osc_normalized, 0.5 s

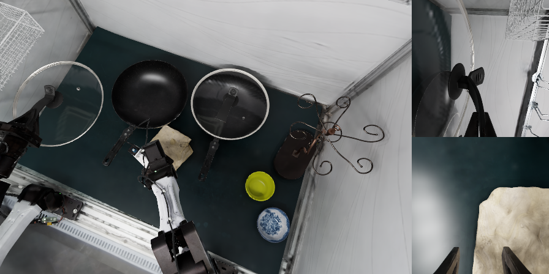R 264 13 53, 16 46 -87, 97 -25 5, 47. L 247 346 294, 97 18 -16, 15 7 99, 5. Camera 174 -233 939, 28 11 -95, 36 -93 0

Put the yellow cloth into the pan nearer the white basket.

[-0.013, -0.013, -0.085, -0.008, 0.007, 0.001, 0.02, 0.000, 0.000, 0.000, 0.000, 0.000, 0.000, 1.00]
